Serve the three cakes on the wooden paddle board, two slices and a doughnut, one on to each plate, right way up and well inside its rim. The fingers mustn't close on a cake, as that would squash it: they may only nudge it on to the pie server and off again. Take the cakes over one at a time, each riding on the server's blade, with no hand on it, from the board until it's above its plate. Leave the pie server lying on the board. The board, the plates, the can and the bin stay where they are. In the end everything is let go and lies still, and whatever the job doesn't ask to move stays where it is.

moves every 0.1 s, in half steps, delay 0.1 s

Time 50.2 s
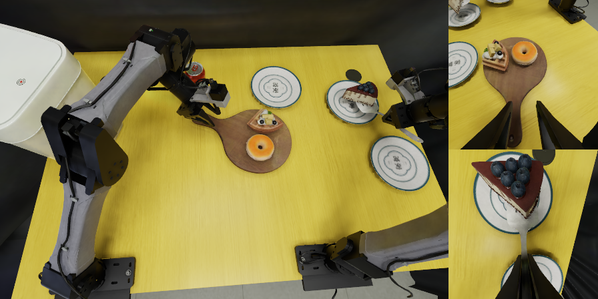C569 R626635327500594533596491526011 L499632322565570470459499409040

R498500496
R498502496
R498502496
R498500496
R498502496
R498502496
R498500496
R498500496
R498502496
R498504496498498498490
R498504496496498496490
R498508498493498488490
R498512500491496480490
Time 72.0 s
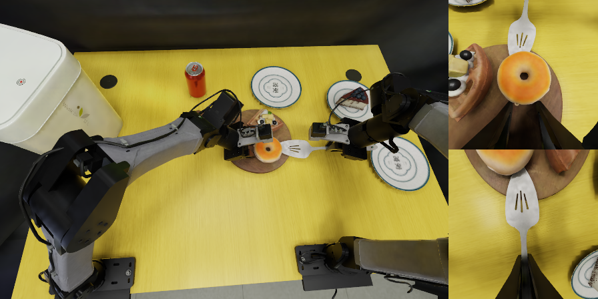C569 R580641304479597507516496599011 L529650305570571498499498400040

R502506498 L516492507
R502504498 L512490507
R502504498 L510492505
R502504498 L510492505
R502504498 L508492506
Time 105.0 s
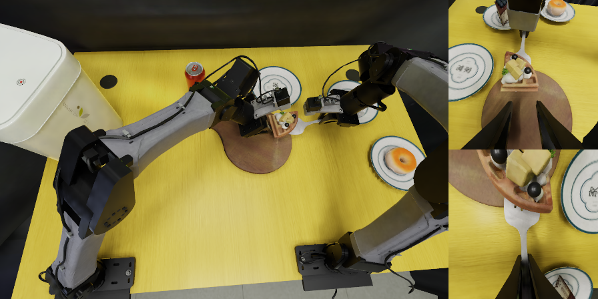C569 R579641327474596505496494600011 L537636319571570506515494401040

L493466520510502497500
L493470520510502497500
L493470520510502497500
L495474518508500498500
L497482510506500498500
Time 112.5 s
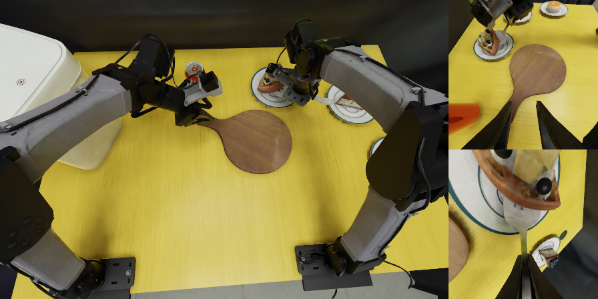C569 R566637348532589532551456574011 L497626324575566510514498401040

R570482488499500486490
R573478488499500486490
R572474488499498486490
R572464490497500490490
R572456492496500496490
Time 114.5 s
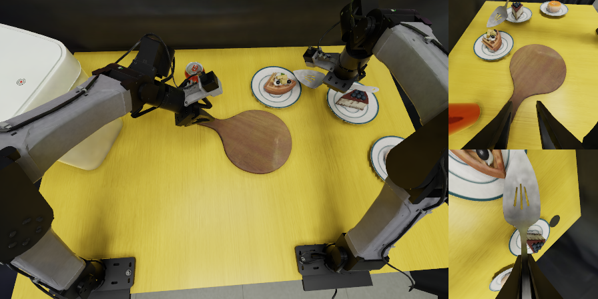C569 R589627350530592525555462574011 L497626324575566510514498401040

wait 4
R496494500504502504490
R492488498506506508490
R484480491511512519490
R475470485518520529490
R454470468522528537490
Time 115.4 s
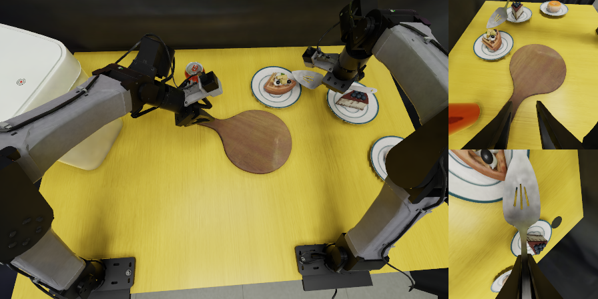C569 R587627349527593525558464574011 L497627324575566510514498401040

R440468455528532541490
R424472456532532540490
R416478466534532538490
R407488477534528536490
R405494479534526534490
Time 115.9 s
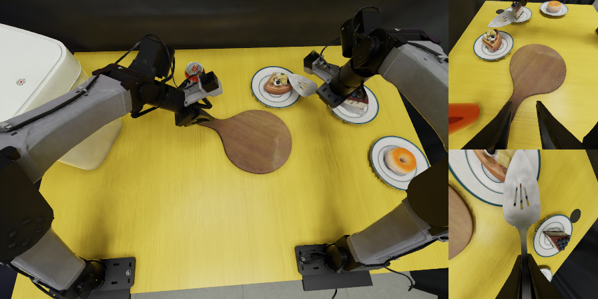C569 R578628338513595527575473561011 L497627324575566510514498401040

R409496477534526534490
R411492479534526534490
R436482495531522528490
R436484497531520526490
R433492491529520525490
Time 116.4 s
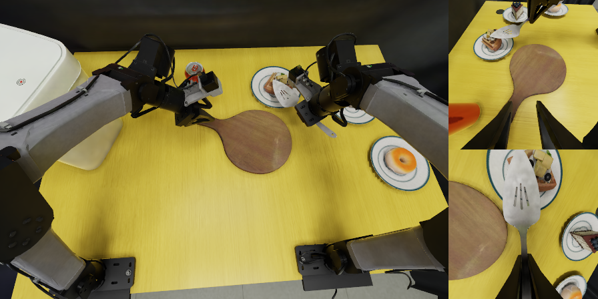C569 R564633329503594534584480550011 L497627324575566510514498401040

R421502476527520525490
R435492487525516521490
R439490491527518521490
R439492491529518523490
R429502480527518523490
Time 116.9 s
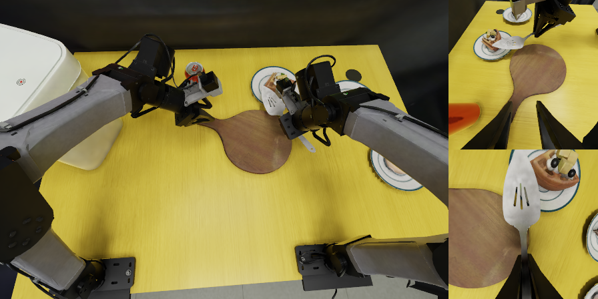C569 R552638322497592538589485543011 L497627324575566510514498401040

R445494489525516519490
R452490498527518517490
R458486502527520517490
R456486498527518515490
R460486498525516515490
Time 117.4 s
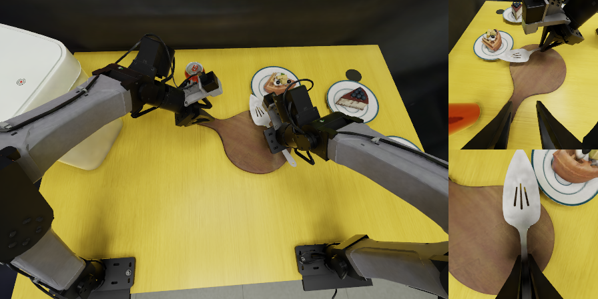C569 R541644315492591541591490539011 L497627324575566510514498401040

R468482504525516515490
R478480509523514513490
R481476511523512513490
R483476511523512511490
R480478507521510511490
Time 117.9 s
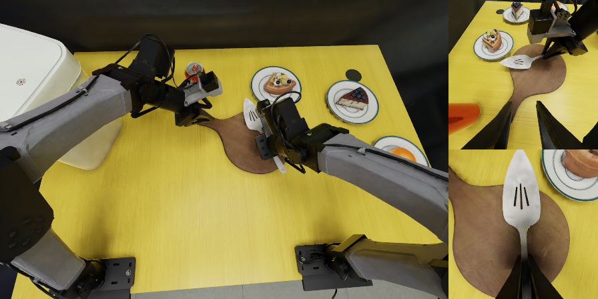C569 R536646312491589544593492535011 L497627324575566510514498401040

R480478505521510511490
R482478507521510511490
R484478509518510509490
R489474511518510509490
R493474514518508507490
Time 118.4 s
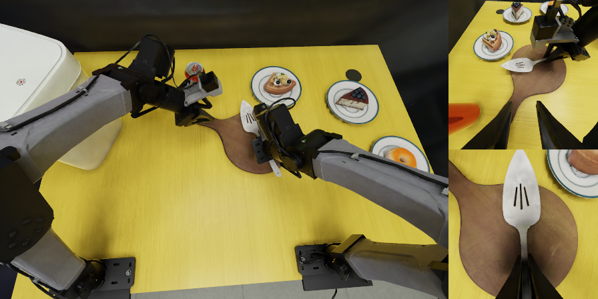C569 R534647310490588546594493534011 L497627324575566510514498401040

R495474514518508507490
R497474514518508507490
R495474514518506507490
R495476512516506507490
R495478512514506505490
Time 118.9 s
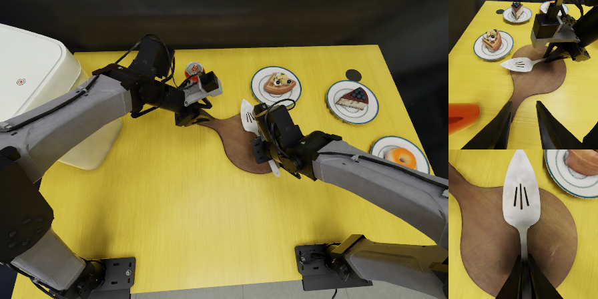C569 R533646311490587548594493532011 L497627324575566510514498401040

R495482512512504505490
R498490508508502504490
R500496504
hold
hold
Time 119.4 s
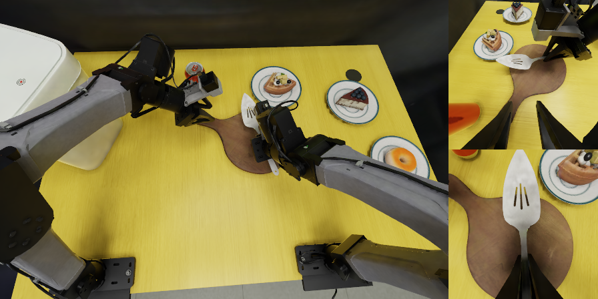C569 R533644312489584553595494530011 L497627324575566510514498401040

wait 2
R500506500
R500510500498500498490
R500520502
R500526502496502498490
R500532502
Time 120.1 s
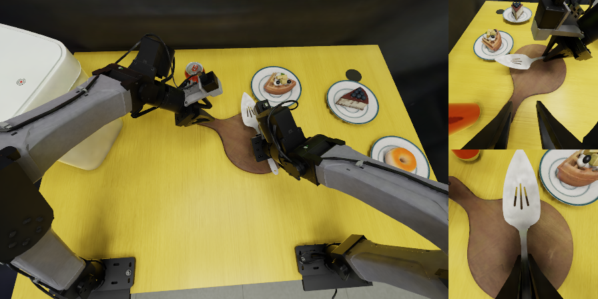C569 R532643313488583554595494530011 L497627324575566510514498401040

R502534500494502496490
R504540498494502496490
R504542496494502496490
R504540496494502496490
R504536498494500496490
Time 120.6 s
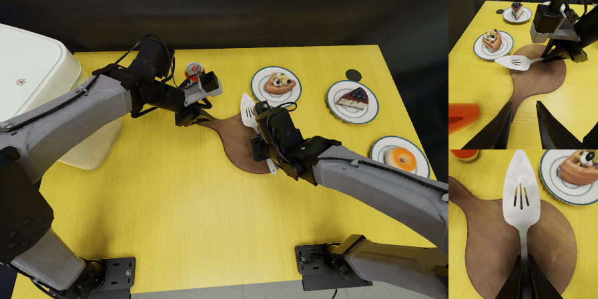C569 R532645313488583555595494529011 L497627324575566510514498401040

R502532498494500496490
R502530498494500496490
R504530496494500496490
R504528496494500496490
R504528496492500494490
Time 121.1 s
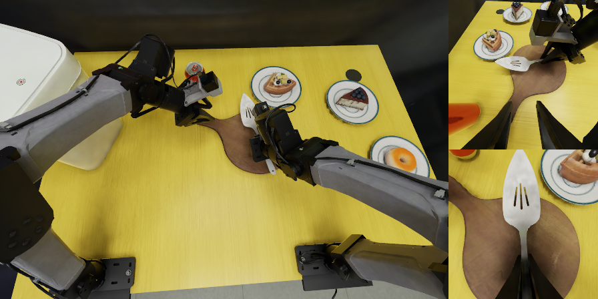C569 R532647314488583555596495529011 L497627324575566510514498401040

R504526496492500494490
R504526496492500494490
R504518496494500496490
R502508498
hold
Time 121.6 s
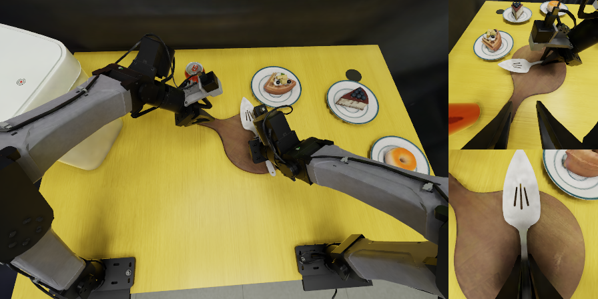C569 R532650313489584553595494529011 L497627324575566510514498401040

hold
R502502500500500500514
R500502500500500500508
R500500500500500500520
R500500500500500500512
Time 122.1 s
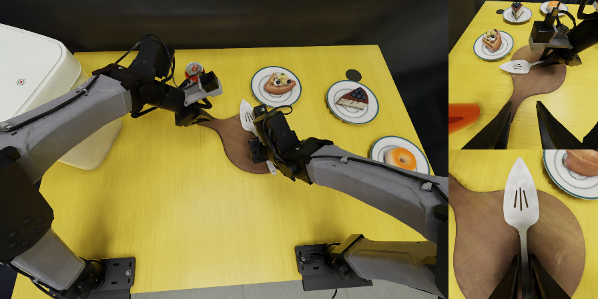C569 R532650313490584552595494529023 L497627324575566510514498401040

R500498500500500500507
R500496500
R500480500
R500466500
R506436500
R512408499
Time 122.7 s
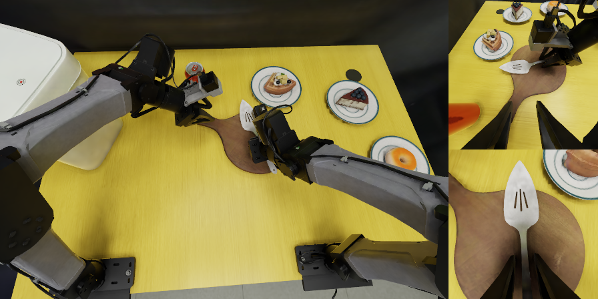C569 R532649313490585552595494529032 L497627324575566510514498401040

R522386497
R532380492
R535408486494498496500
R531436478492496494500
R521470473490494495500
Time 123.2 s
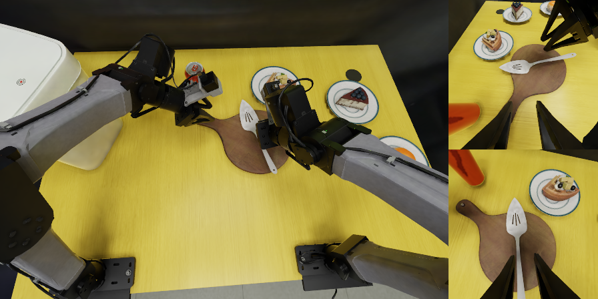C569 R535629317489582557596495526032 L497627324575566510514498401040

R515484473490492495500
R509486480492492498500
R505480486496492500500
R501478490498494502500
R499478490500494502500
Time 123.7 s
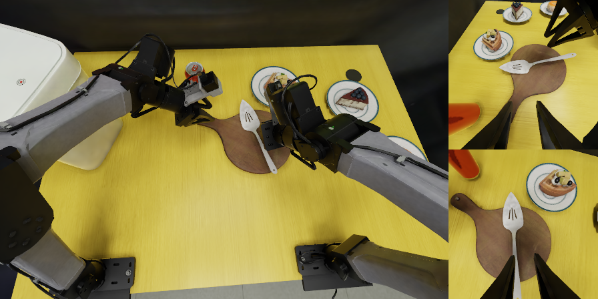C569 R537629314492585553596493527032 L497627324575566510514498401040

R500478492
R500486494
R500496498
hold
hold
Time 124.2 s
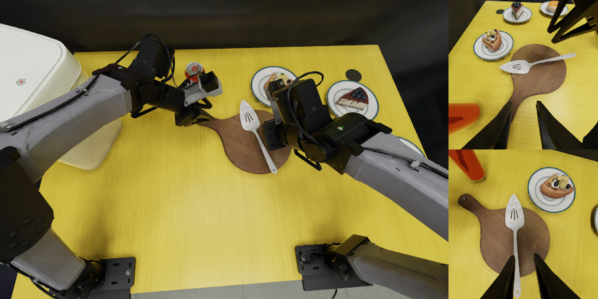C569 R537626313490584553595494529032 L497627324575566510514498401040

hold
hold
hold
hold
hold
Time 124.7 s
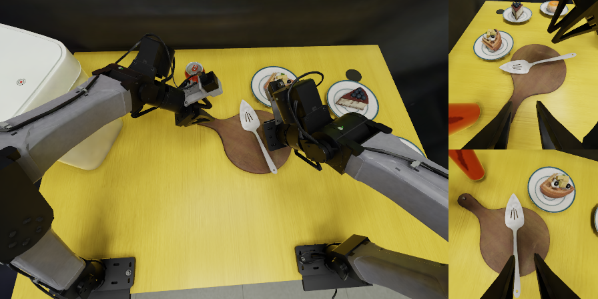C569 R537626313490584553595493529032 L497627324575566510514498401040

hold
hold
hold
hold
hold
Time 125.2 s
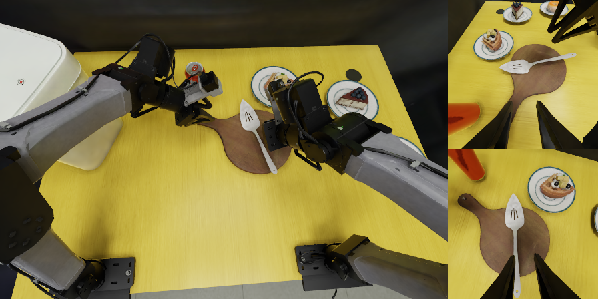C569 R537626313490584553595493529032 L497627324575566510514498401040

hold
hold
hold
hold
hold
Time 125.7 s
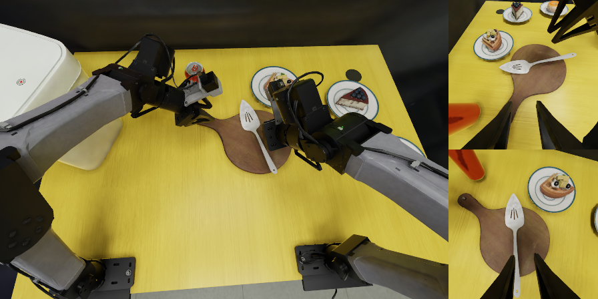C569 R537626313490584553595493529032 L497627324575566510514498401040

done
